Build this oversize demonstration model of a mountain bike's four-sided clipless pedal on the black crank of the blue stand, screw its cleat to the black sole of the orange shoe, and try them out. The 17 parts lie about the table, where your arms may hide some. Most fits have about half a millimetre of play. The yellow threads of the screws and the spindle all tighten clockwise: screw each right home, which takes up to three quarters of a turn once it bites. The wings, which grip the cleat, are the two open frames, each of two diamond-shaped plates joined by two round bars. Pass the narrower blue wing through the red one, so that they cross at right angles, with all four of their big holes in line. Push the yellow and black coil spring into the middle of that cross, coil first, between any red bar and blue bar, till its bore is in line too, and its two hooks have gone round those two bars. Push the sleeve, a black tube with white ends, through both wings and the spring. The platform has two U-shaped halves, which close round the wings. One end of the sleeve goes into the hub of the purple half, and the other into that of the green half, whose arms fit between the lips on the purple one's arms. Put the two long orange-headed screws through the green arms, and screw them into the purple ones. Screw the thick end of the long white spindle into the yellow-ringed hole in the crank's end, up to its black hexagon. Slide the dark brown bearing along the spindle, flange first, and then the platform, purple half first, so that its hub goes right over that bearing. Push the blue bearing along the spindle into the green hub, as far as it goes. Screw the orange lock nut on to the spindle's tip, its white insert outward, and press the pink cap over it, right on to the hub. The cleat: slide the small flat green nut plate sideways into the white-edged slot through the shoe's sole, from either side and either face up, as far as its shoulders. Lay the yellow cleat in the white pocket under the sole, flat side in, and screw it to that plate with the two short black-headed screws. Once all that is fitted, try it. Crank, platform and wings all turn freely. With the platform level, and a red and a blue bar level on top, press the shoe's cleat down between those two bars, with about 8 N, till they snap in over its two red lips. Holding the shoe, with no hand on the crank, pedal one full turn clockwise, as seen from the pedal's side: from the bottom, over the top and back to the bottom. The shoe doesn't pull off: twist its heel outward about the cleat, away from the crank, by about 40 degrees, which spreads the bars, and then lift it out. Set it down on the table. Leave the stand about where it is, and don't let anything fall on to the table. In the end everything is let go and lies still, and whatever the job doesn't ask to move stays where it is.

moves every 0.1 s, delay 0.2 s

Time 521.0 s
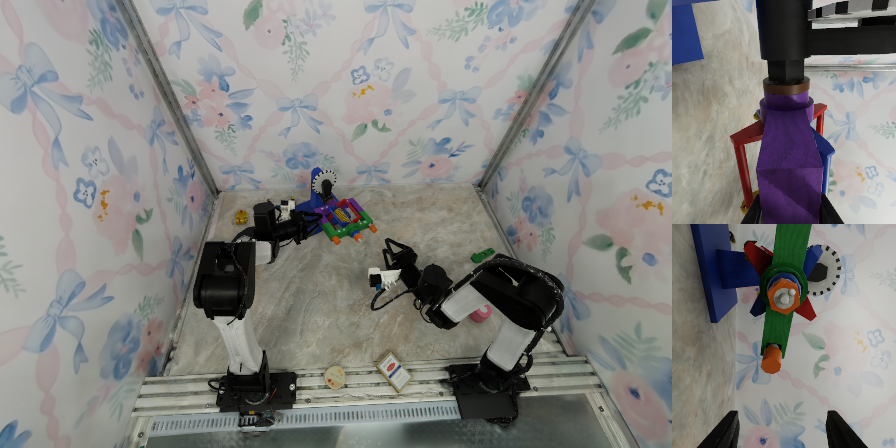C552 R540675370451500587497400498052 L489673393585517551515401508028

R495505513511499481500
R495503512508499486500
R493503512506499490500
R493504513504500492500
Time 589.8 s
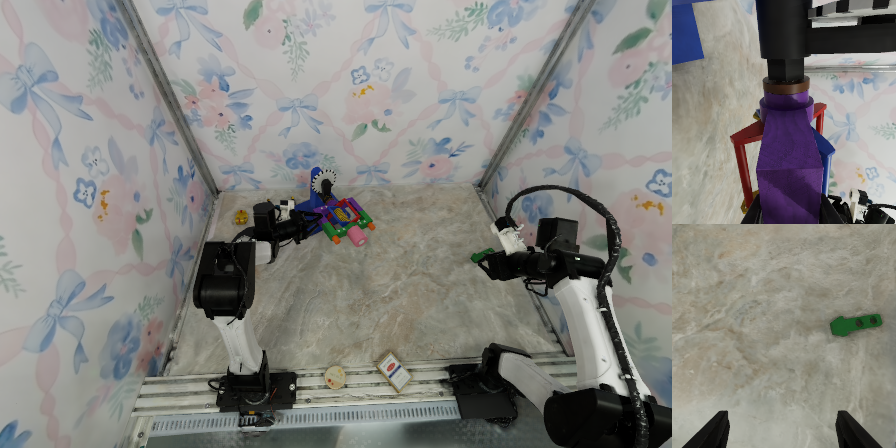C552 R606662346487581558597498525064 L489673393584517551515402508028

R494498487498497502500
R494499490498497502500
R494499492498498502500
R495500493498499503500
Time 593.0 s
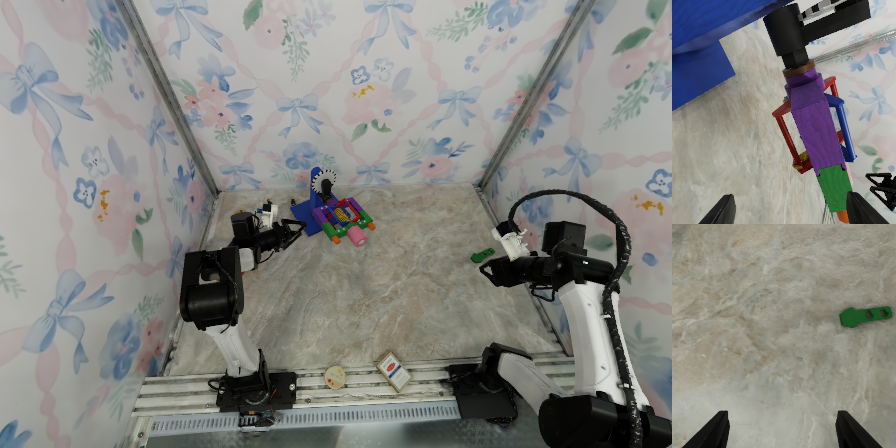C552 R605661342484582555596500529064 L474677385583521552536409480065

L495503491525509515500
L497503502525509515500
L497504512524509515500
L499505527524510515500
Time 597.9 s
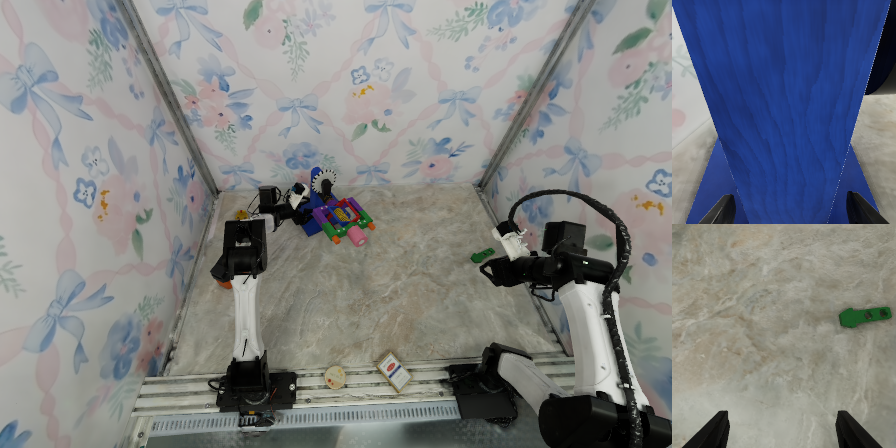C552 R605661342484582555596500528064 L481697429583527548550500414065

L502497503
L500496503
L500497503
L501497502
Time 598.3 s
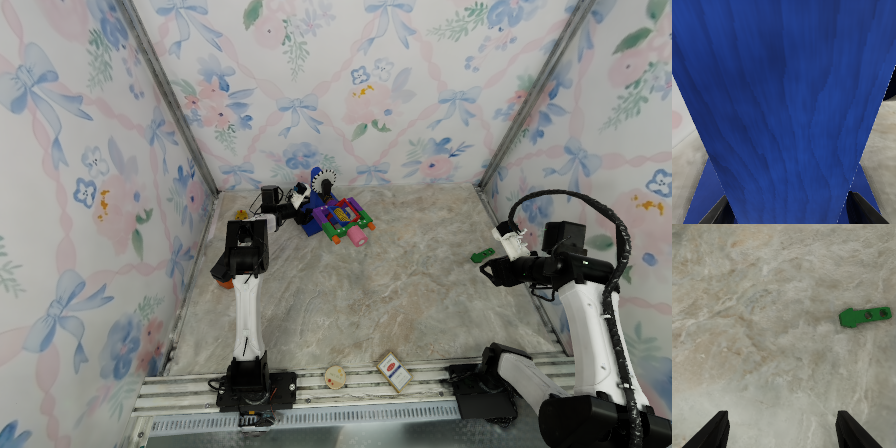C552 R605661342484582555596500528064 L483697429583527548550499414065

L500497502
hold
hold
hold
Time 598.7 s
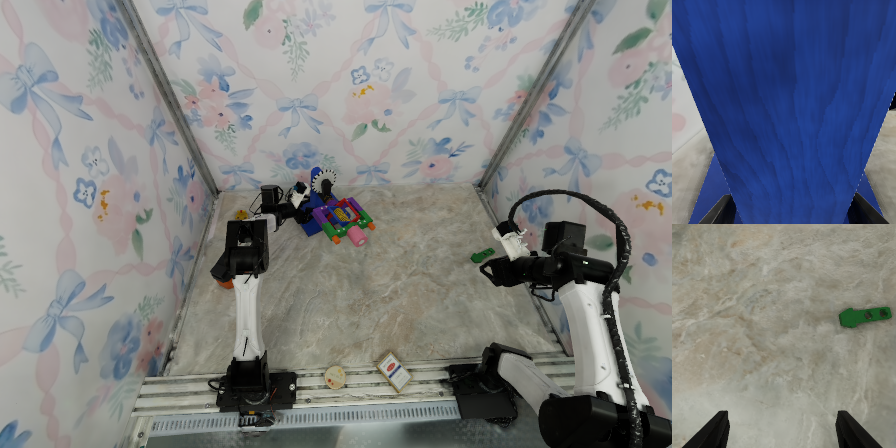C552 R605661342484582555596500528064 L483697430583527549551500414065

hold
L501501500500500500460
L501501500500500500460
L500500500500500500460
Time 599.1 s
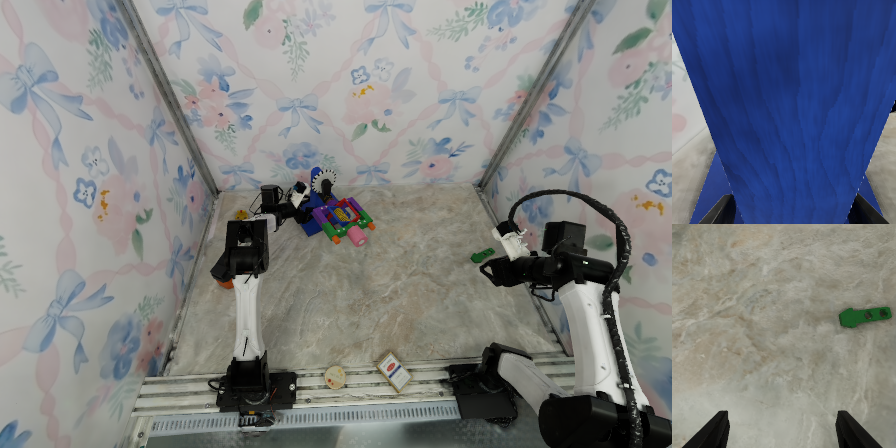C552 R605661342484582555596500528064 L483696430583526549551499414056

L500500500501499500461
L500500500501499500461
L500501500500499500461
hold
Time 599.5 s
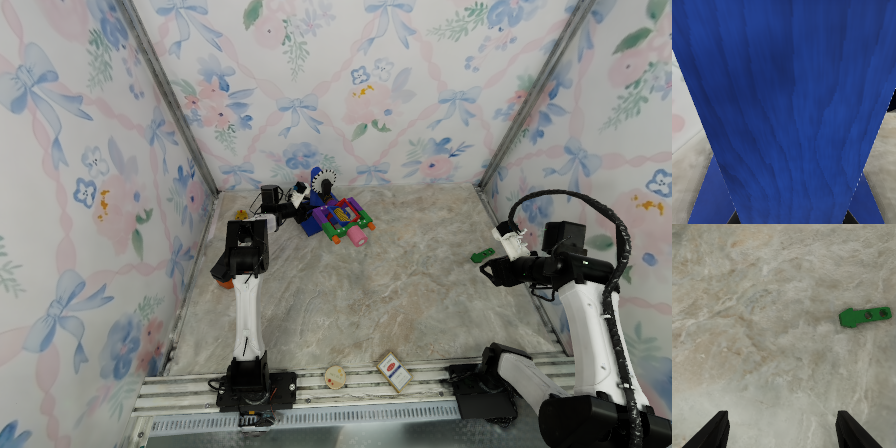C552 R605661342484582555596500528064 L483697430583526549551499414040

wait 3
L503500496
L507500491500497500490
L511501486500496500490
L514501482499496500490
L517501480498497501490
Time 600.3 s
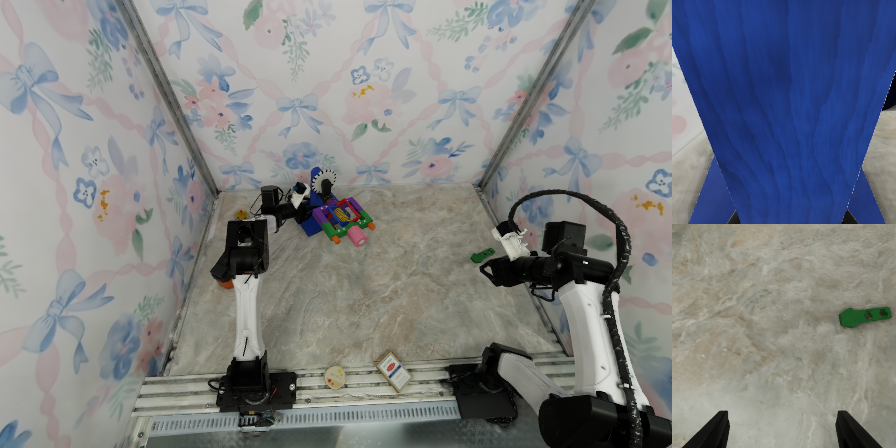C552 R605661342484582555596500528064 L483697430583525550552500415040

L520501478498498501490
L523501476
L526501474498501501490
L525501476498503501490
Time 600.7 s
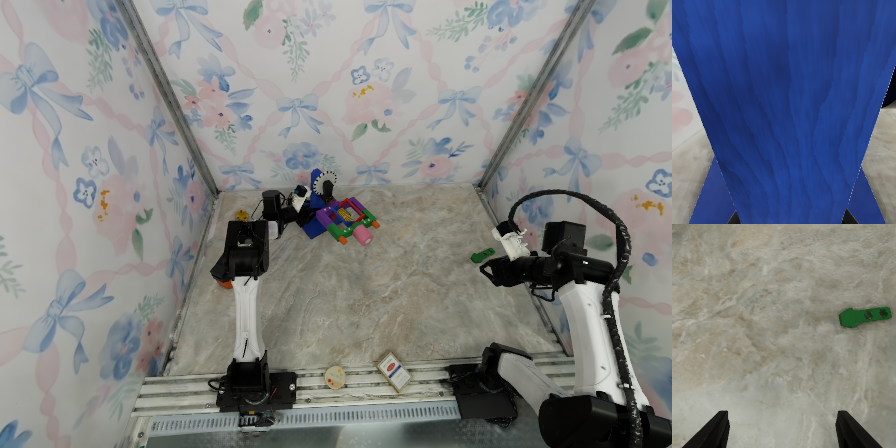C552 R605661342484582555596500528064 L483697427578525557559500419040

L527501475498504500490
L528501474499505500490
L529501473498506500490
L528501475498507500490
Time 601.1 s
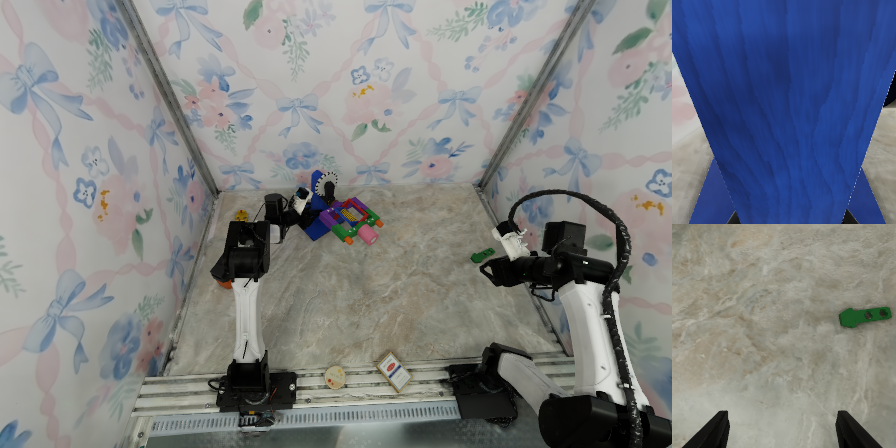C552 R605661342484582555596500528064 L484697425575525561563500423040

L529501474498508501490
L531501472498509500490
L532501471498509500490
L533501470498509500490
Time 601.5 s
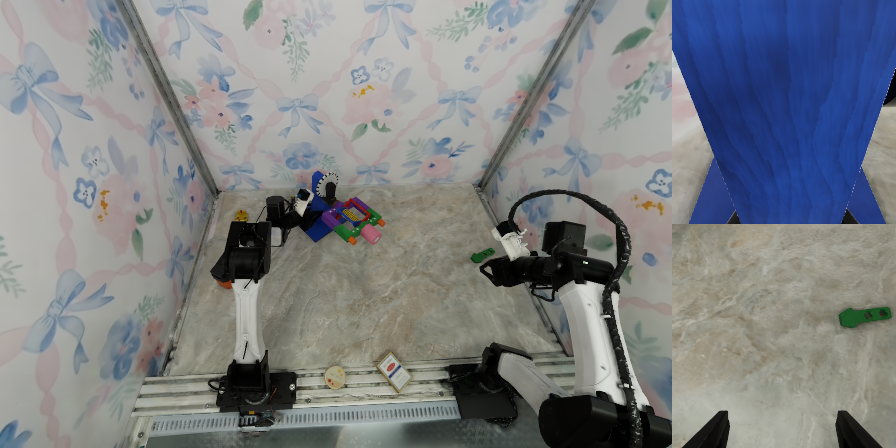C552 R605661342484582555596500528064 L485697424573525564566500425040

L533501471498510500490
L532501472498511500490
L531501474498512500490
L531501474498512500490
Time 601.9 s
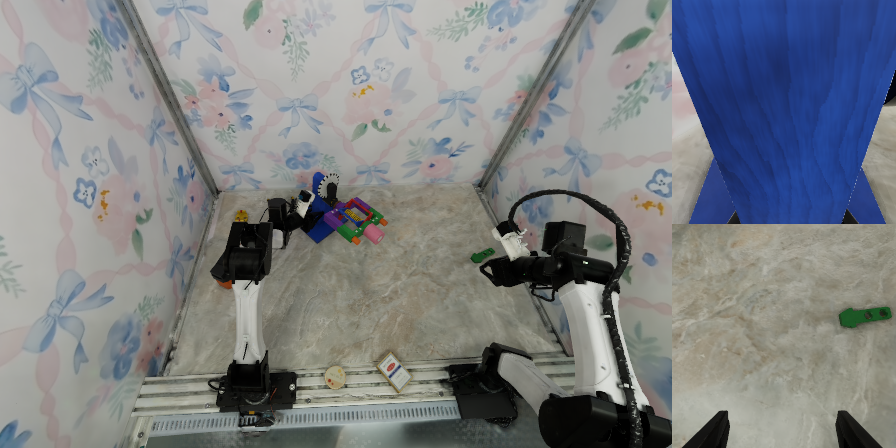C552 R605661342484582555596500528064 L485697423571525566568500427040

L531501474498512500490
L531501474498512500490
L531501474498512500490
L531501474498513500490
L531501474498513500490
L531501474498513500490
L531501474498512500490
L531501474498513500490
L529501475498513500490
L529501476498513500490
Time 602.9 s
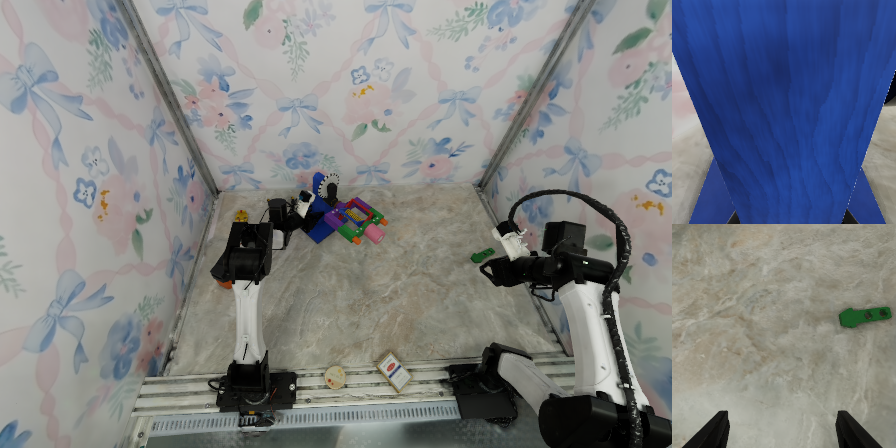C552 R605661342484582555596500528064 L486697423570525567569500428040

L529501476498513500490
L528501477499513500490
L527501478499513500490
L526500478499513500490
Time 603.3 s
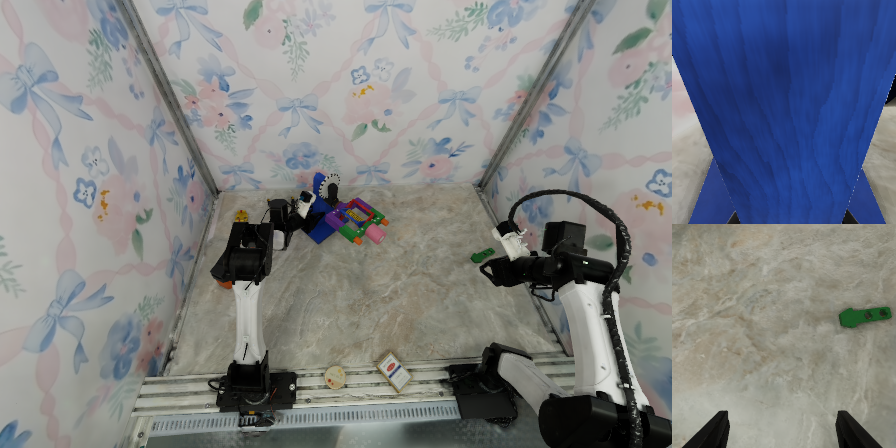C552 R605661342484582555596500528064 L486697422570526567569500428040

L526500478499513500490
L526501478499513500490
L526500478499513500490
L526501478499513500490
L526501478499513500490
L526501478499513500490
L526501478499513500490
L526500478499513500490
L526501478499513500490
L500500500500500500490
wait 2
L502500499
L505500497500503500490
L507499495500504500490
L510499493500506500490
L512499491500507500490
L514498490500509500490
L516498488500510500490
L518498486500512500490
L521498485500513500490
L523497483500515500490
L525497481500516500490
L527497480500518500490
L529497478500519500490
L531496476500520500490
L532496474500521500490
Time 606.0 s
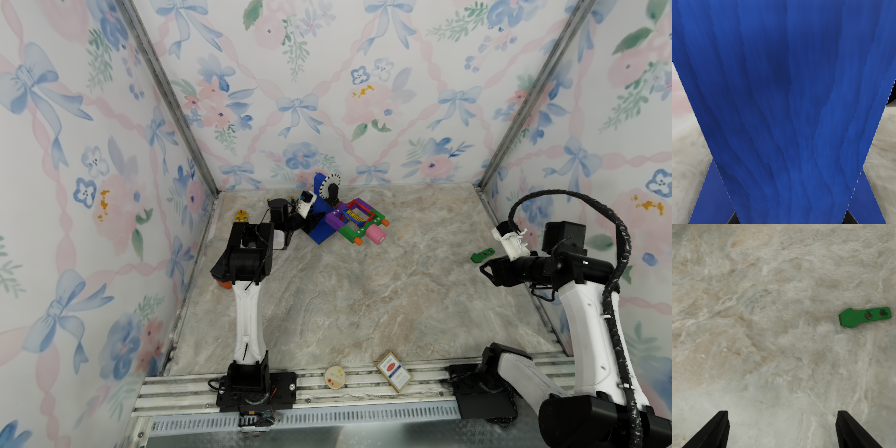C552 R605661342484582555596500528064 L487697422570526566569500427040

L534496473501522499490
L535496471501523499490
L534496471501522499490
L533495472501522499490
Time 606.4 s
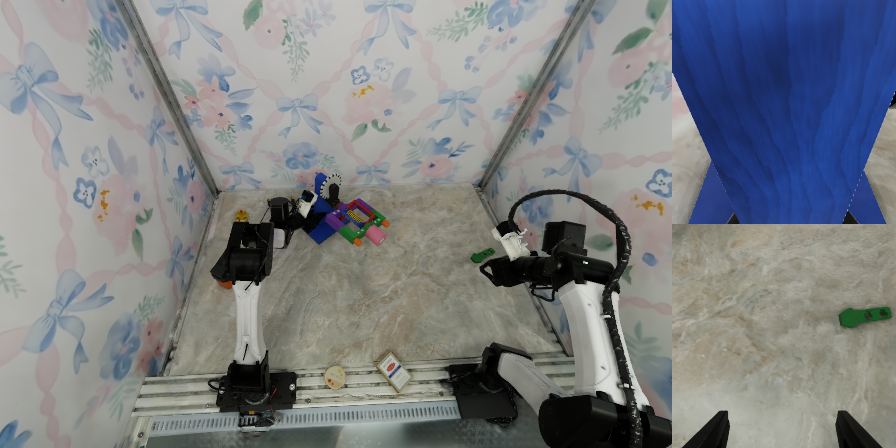C552 R605661342484582555596500528064 L487697422571527565567500426040

L533495472501521498490
L532495473501520498490
L530495473501520498490
L530495473502519498490
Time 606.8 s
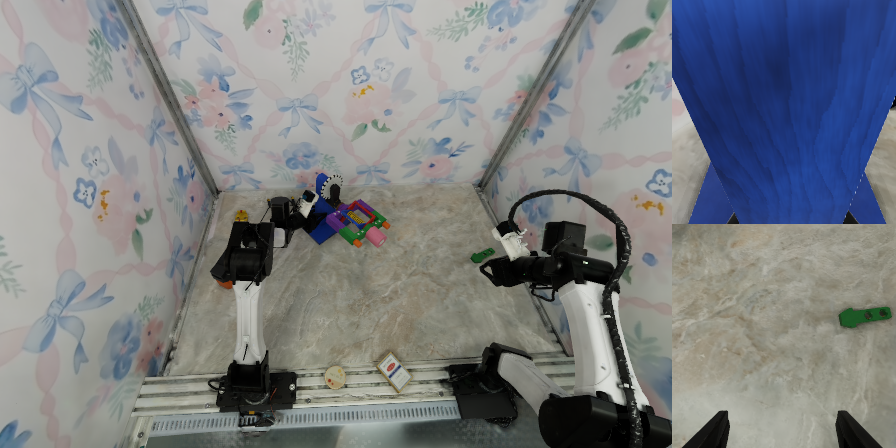C552 R605661342484582555596500528064 L488697422572528563566500425040

L530495474502519498490
L530495474502519498490
L530495474502519498490
L530495474502519498490
L530496474502519498490
L530495474502519498490
L530495474502519498490
L530496474501519498490
L500500500500500500490
hold
L502500499
L503500498
L510499491500505500490
L518499484500509500490
L524499477500512500490
L530499471500515500490
L534499467500518500490
L538498464500520500490
L538498464500521500490
L537498463500522500490
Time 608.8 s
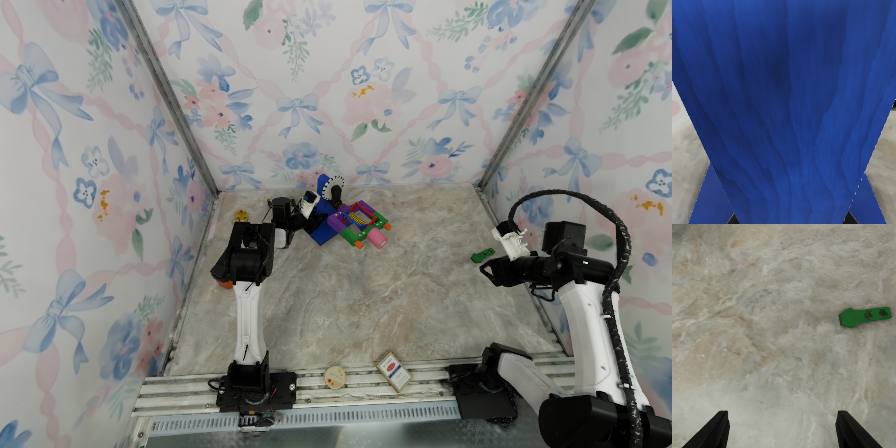C552 R605661342484582555596500528064 L490697420573529562565500424040

L533498466501521499490
L529498469501519499490
L520498476501515499490
L513499482501511499490
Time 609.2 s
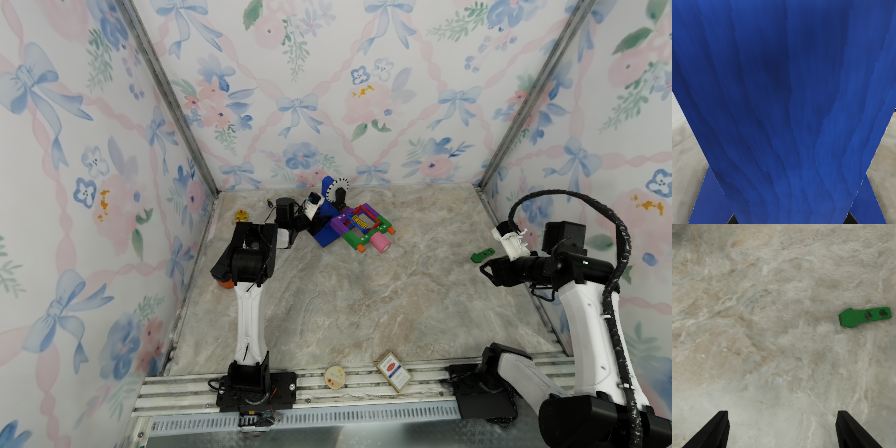C552 R605661342484582555596500528064 L493697418575530559562500422040

L509499486501509499490
L508499487501508499490
L506499489501506499490
L504499491501505499490
L501500493501504499490
L499500495501503499490
L497500498501501499490
L496500499
L496500499
L496500499
L497500499
L496500499
L497500498
L497500498
L497500499
L497500499
L497500499
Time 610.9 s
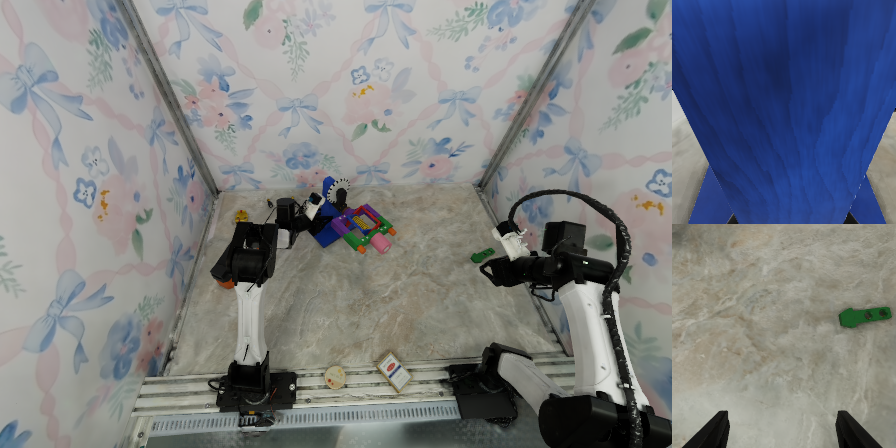C552 R605661342484582555596500528064 L494697418575530559562500421040

L497500499
L497500499
L497500499
L497500499
R505508507496506500490 L497500499501501499527
R510516513492513500490 L497500499501501499527
R515522518490520500494 L492498495501501499524
R518524521490524499500 L481495499501496500500
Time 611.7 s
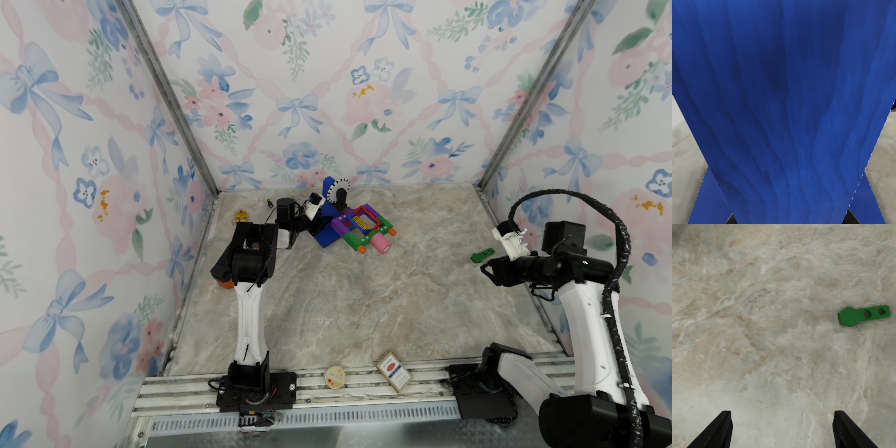C552 R606662342485582555596500526057 L495697416577529557560500420053

R520524521491527498500 L472492495500496501500
R519522521493529497500 L466489490499496501500
R518521518495528496500 L457484490498494502527
R516520517496526496500 L451481493498492503527
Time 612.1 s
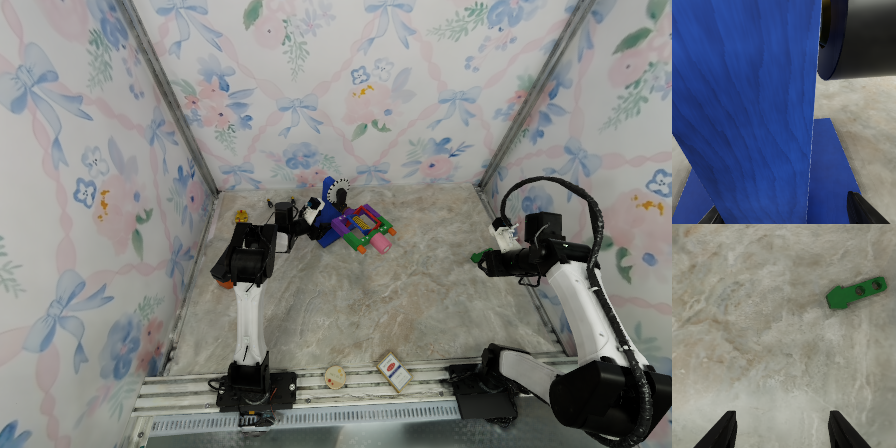C552 R609670348495589545600501508054 L493698413579528555557501418066

R515517514498524495500 L448480499499490504515
R514517513499522495500 L443481503499487506500
R513517512499521495500 L441485504498486508500
R512518512499521495500 L439489503497485509500
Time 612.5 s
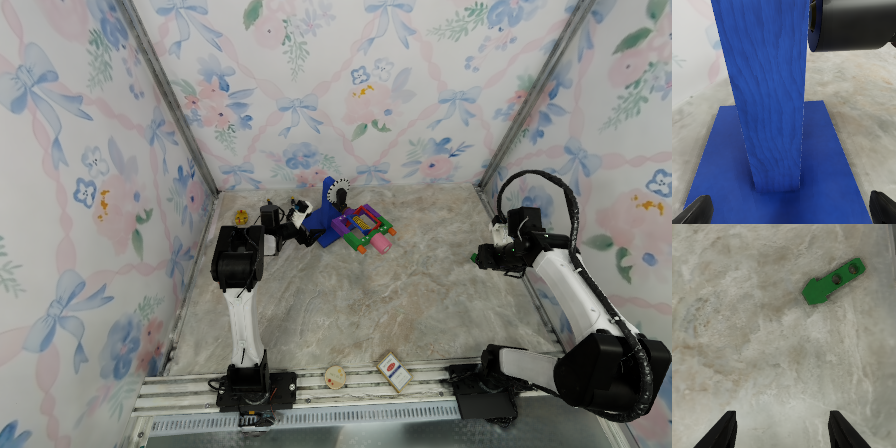C552 R611675353508591540599498486054 L483695407578529555558499419092

R510513508499516496500 L453491504497487507500
R509513508500516495500 L452493501496487507500
R509513508501517494500 L450494499495486508500
R508517510501519493500 L442493497495485509500
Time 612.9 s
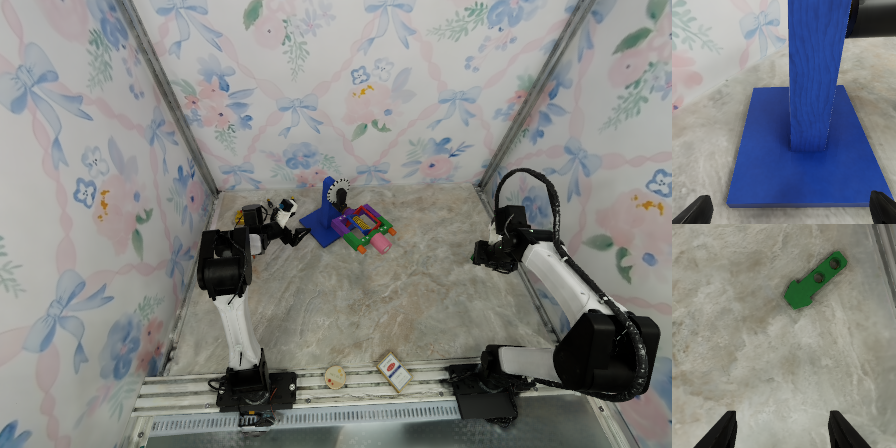C552 R613679357517591537595494470054 L470693406573533560564501423092

R508514507501515494500 L450492500497486508500
R509513506502515494500 L451493497496486509500
R509512507503516493500 L450495493494486509500
R508515509503518492500 L443495489493484510500
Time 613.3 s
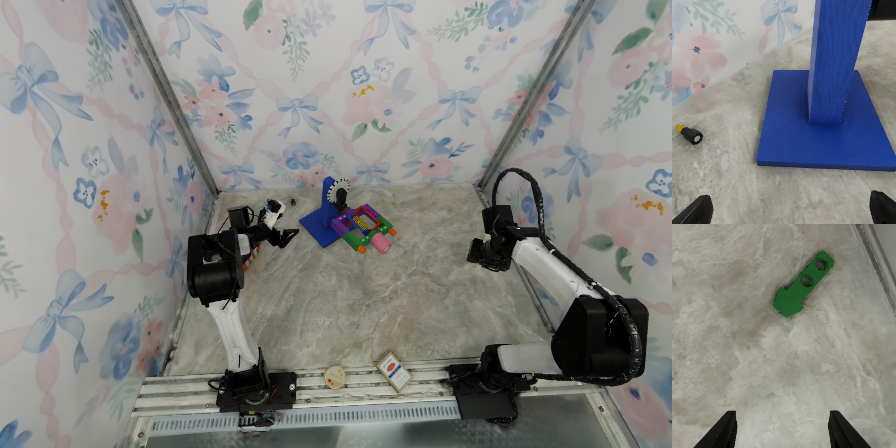C552 R614683360526590535590490458054 L459692404567537564568501427092

R507513506501514493500 L449494494495485509500
R508512505503515493500 L451496490494485509500
R508511505505516492500 L451498486493486509500
R507513507505517491500 L445498480491485510500
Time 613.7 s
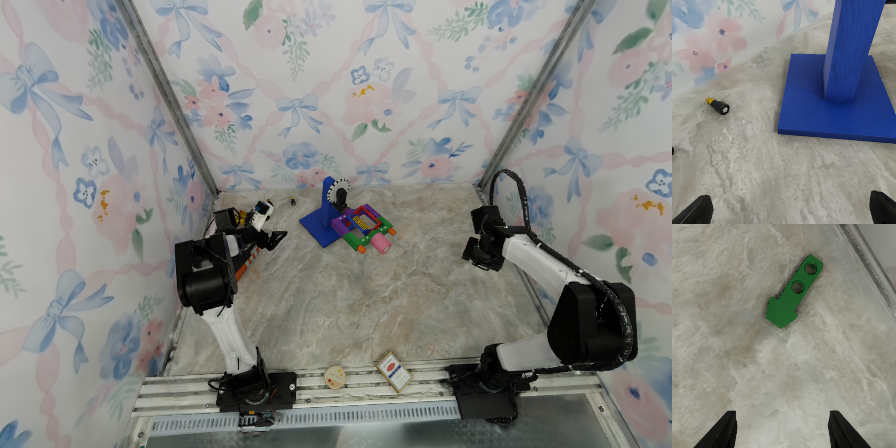C552 R614687363534588533584488447054 L449691400562542567573502431092

R507512504503514492500 L451496486493486509500
R508511504505514492500 L454496482493487509500
R507509505507515491500 L456498477491487509500
R506511506508516490500 L451498471490486509500
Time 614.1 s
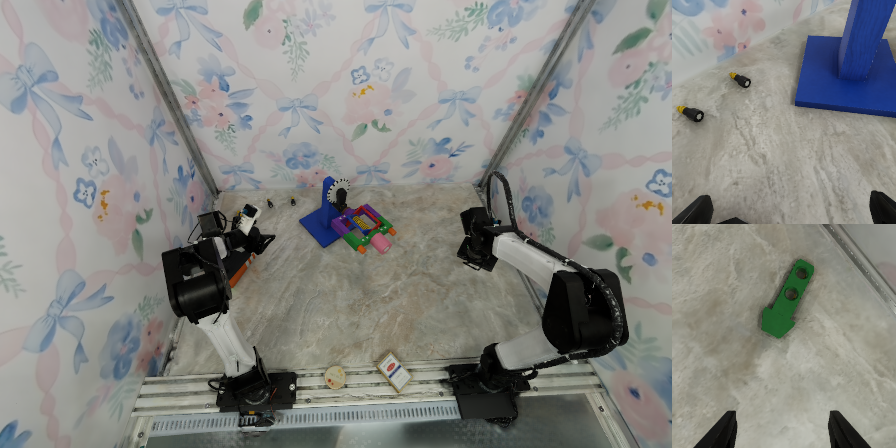C552 R614690365542585532576486437054 L439690395555547569577503436092

R506510503505513491500 L456497478491487508500
R507509502506513491500 L459497475491488508500
R506508502508514490500 L461500470490488508500
R504510503509515489500 L455498463489487509500
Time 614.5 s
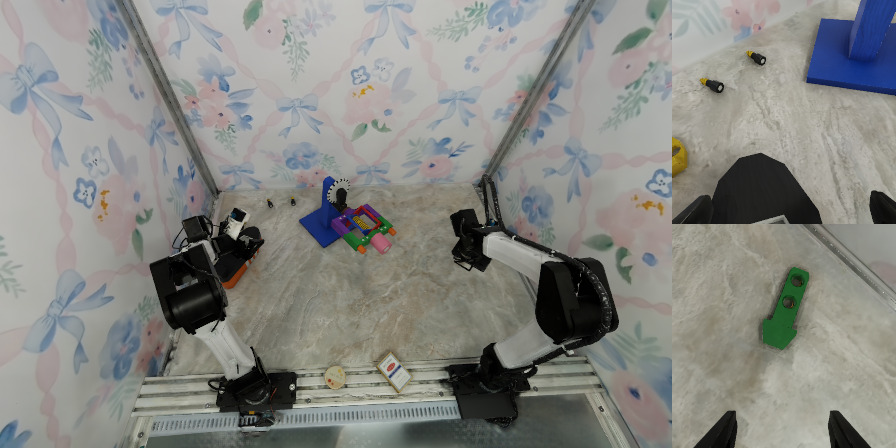C552 R614693368550581532568487428054 L430689388550552570581503441092

R505509500506512490500 L461498470490488508500
R506508500508512490500 L465498468490489508500
R506506501510512490500 L468500462488489507500
R504508501510512489500 L466499457488488507500
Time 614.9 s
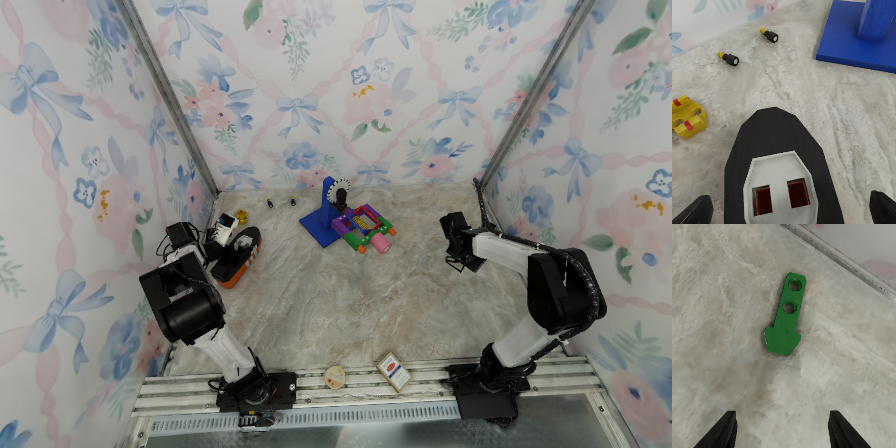C552 R613696370557575533560489421054 L423688380544557570584503445092

R504507499508510490500 L468499464489489506500
R505505498507509491500 L475500467489491505500
R506503498507509491500 L480502469489492505500
R505503498506508491500 L480501469489491505500
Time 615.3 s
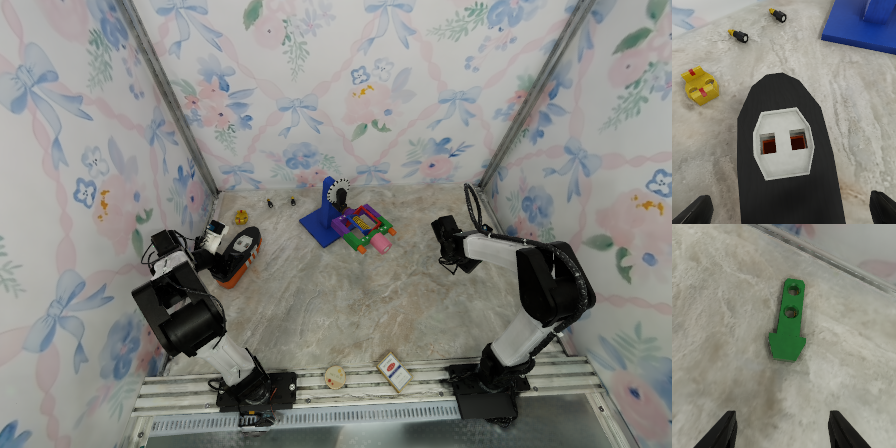C552 R612698372563569534553494415054 L417686372539561569586502450092

R504504497505507491500 L481499470490491505500
R504502497504506492500 L482499474490492504500
R505501496504505492500 L484501476491493504500
R505501496503504493500 L484502478491493504500
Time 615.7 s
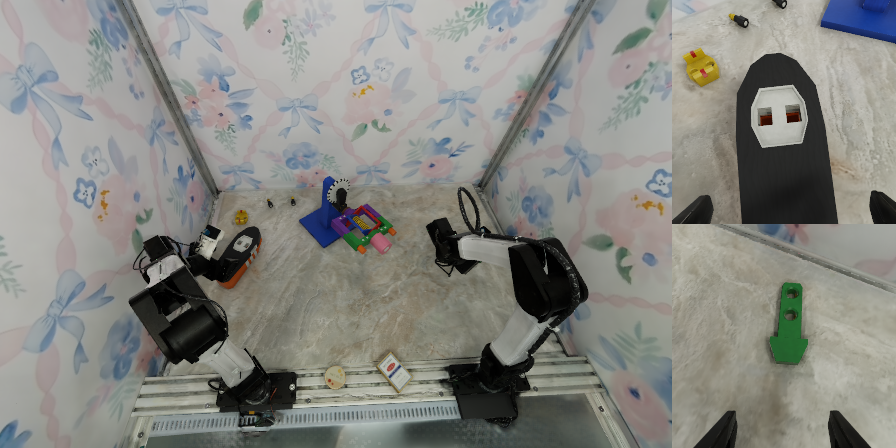C552 R611699372567565535547498412054 L415686366537563568588501452092

R505501496502504493500 L484500479491493504500
R505503495501504493500 L484500478491492504500
R505504494501504493500 L485500479491492504500
R505502495501503493500 L486500482492493504500
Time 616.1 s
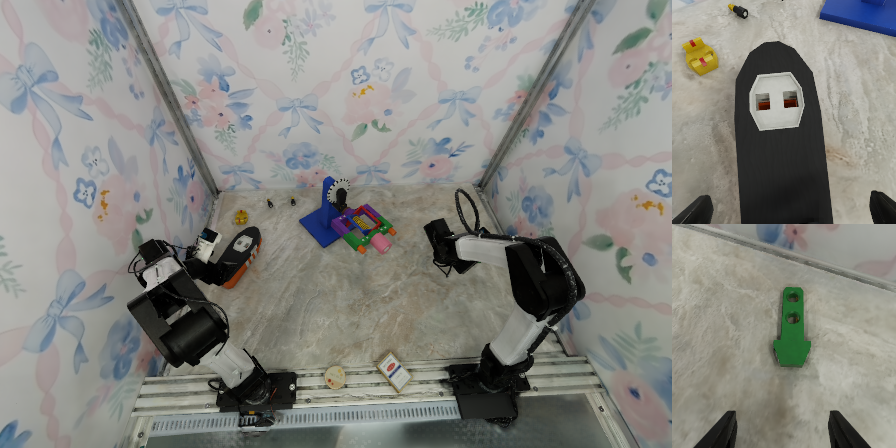C552 R611699373569562536545502411054 L414686363536565567588500453092

R505501495500502493500 L487501484493494504500
R505501494499502494500 L488502486493494504500
R505502493498502494500 L488501486493494504500
R505502493498501495500 L488501487493493504500
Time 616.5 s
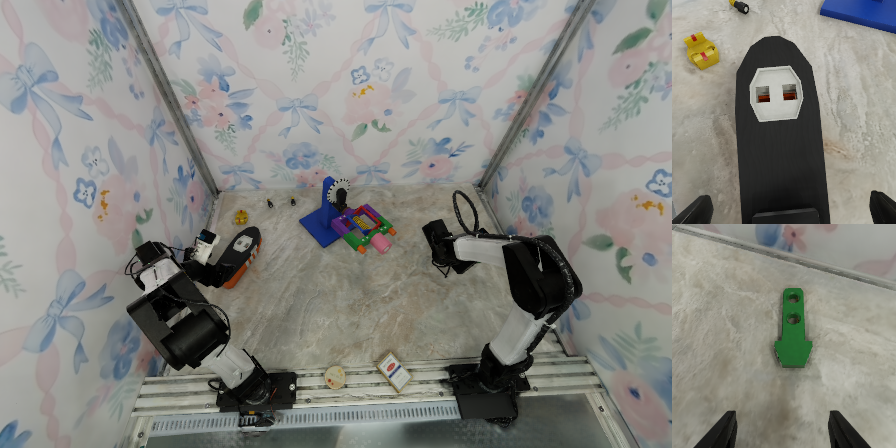C552 R611699374571561537544503410054 L413686361535566567588500453092

R504501494498501496500 L488501487493493504500
R502500496498500498500 L489501489494494503500
L493502492495496502500
L496503496496497501500
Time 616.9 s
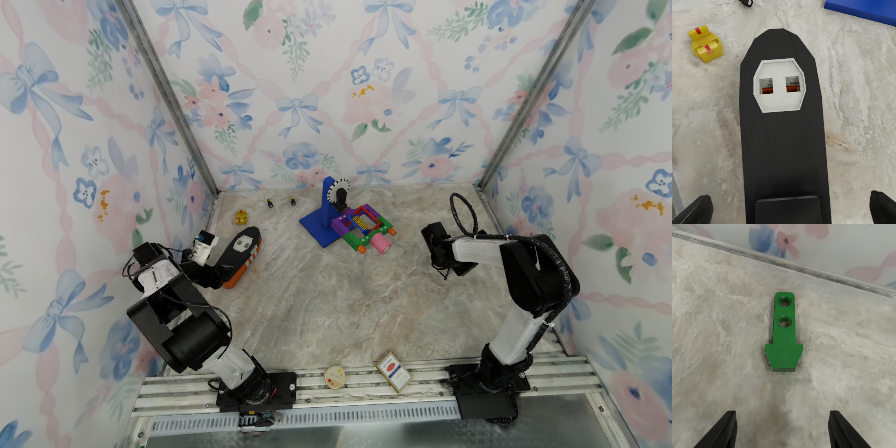C552 R612700372574558535542501409054 L411685359532568566590501455092

L498501499
hold
L499498502
L500498502
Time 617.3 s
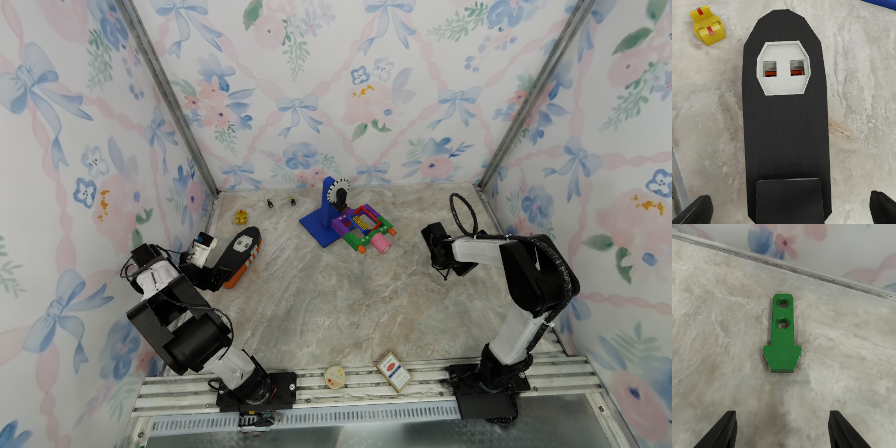C552 R613700372574557535542500409054 L410686357529571564591500458092

L500498502
L500498502
L500498502
L500498502
L500498502
L500498502
L505506511
L510514519
L509515517
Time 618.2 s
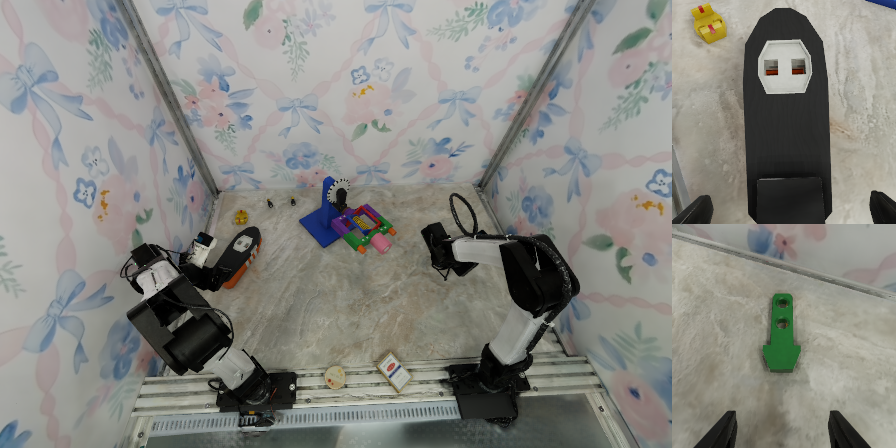C552 R613700372574557535542500409054 L410686357529571564591500459092

L508521515
L504525513498498498500
L504527512497498498500
L506526511497499498500
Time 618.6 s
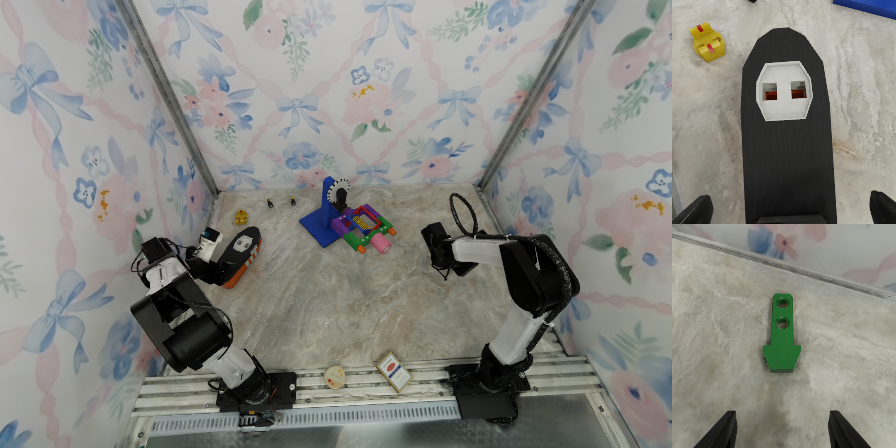C552 R613700372574557535542500409054 L413687363529569566590503457092

L504520507497499499500
L503519505
L503520504497499500500
L504522504497499499500
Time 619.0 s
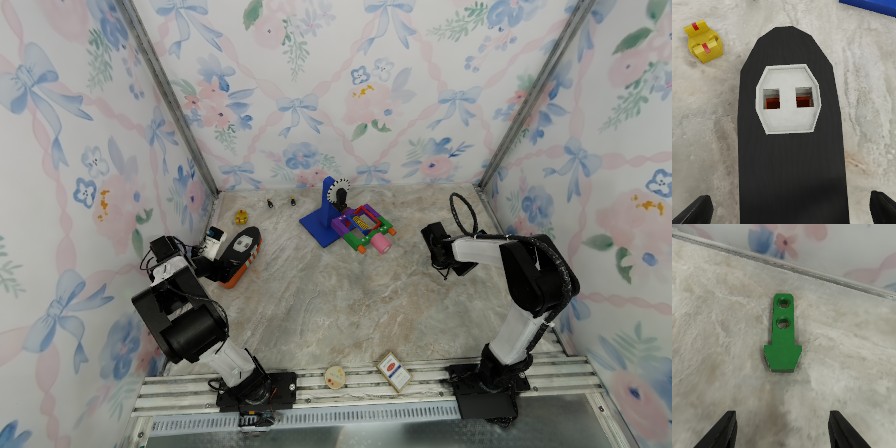C552 R612700372574558535542500409054 L414691367529569566591502458092

L504522504496499499500
L504521504497499499500
L503520504497499499500
L503520503497499499500
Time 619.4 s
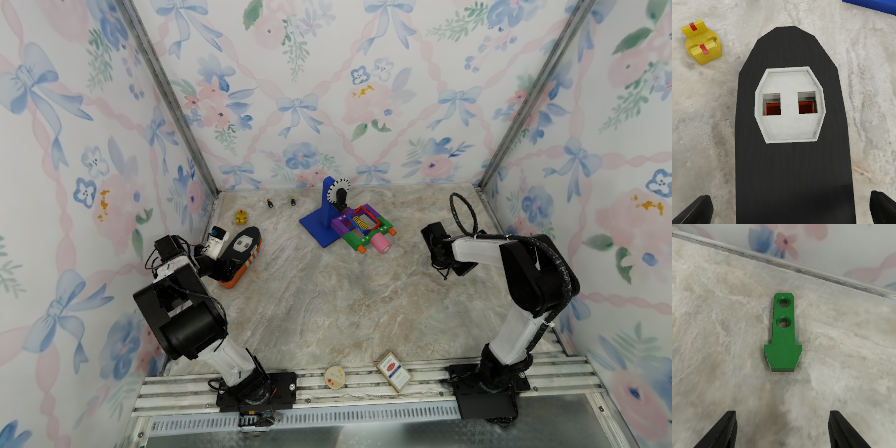C552 R612700372574558535543500410054 L415693369529569566591502458092

L502518501496499499500
L502516499496499499500
L502515497496500499500
L502515497496500499500
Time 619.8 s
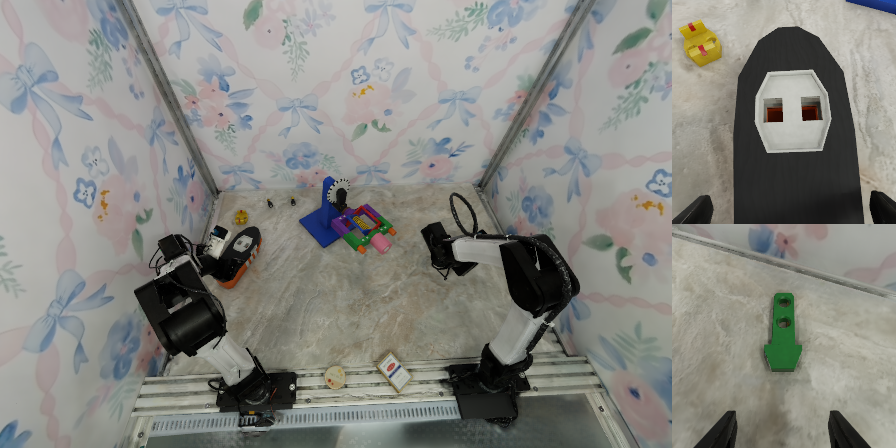C552 R612700372574558535543500410054 L415694370529569567591502459092

L502515497496500499500
L502515497497500499500
L502513497
L501508498
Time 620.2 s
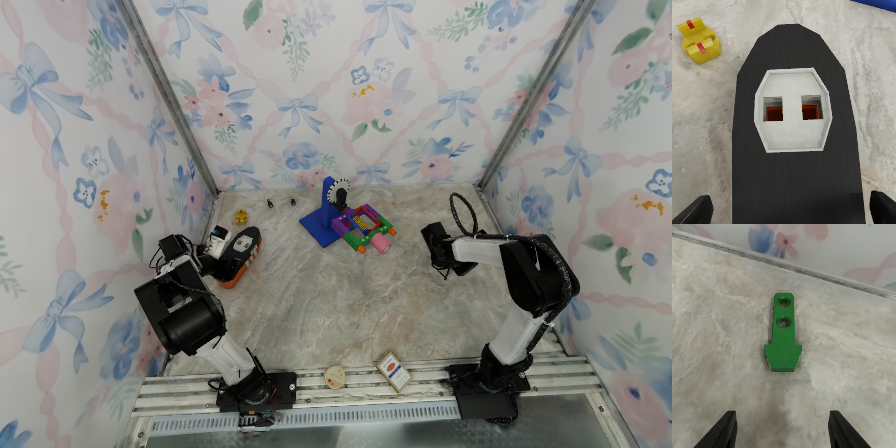C552 R612700372574558535543500410054 L415695370529569566591501459092

L500503500
hold
hold
hold
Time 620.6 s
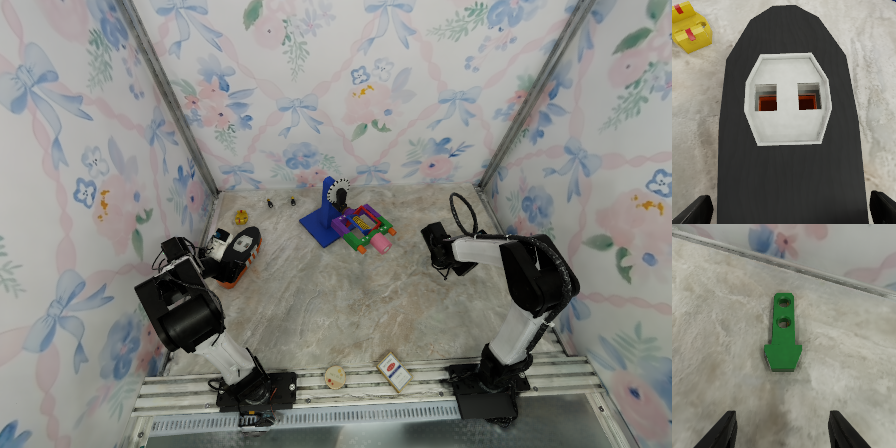C552 R612700372574558535543500410054 L415698369529570565591500459092

L499501500
L498502499
L498502499
L499502498
L499502498
L499502498
L500502498
L500502498
L500502499
L500502499
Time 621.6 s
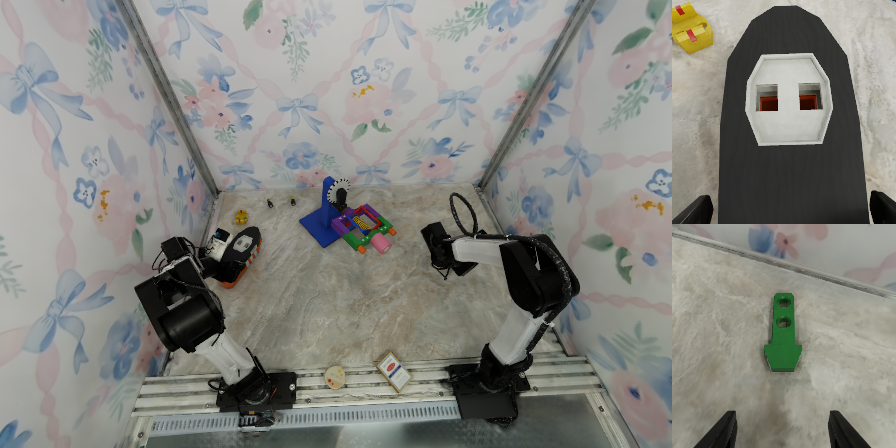C552 R612700372574558535543500410054 L415698369529570565591500459092

L501502499
L501502499
L501502499
L501502499
L501502499
L501502499499499499460
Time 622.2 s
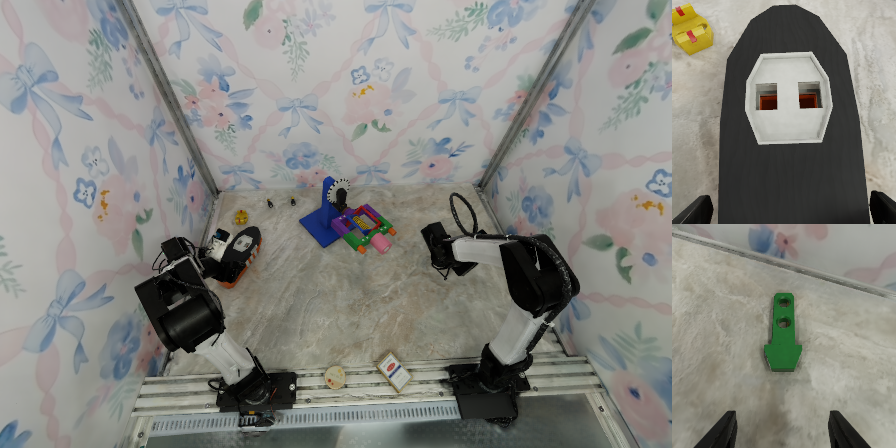C552 R612700372574558535543500410054 L415698369529570565591501458092

L501501499499499499460
L500500500500499499460
L500499500499499500460
L500500500499499500460
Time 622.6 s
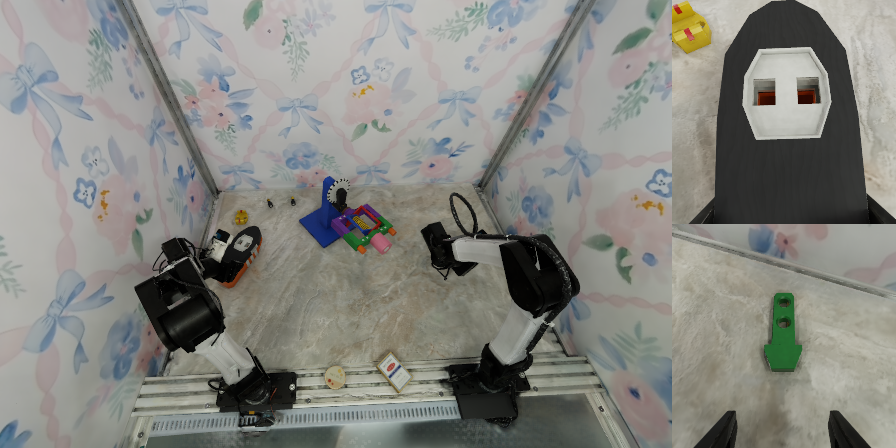C552 R612700372574558535543500410054 L415699369529570565591501458074

L500500500499500500460
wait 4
R511508505500501500500
R521515509
R520515508
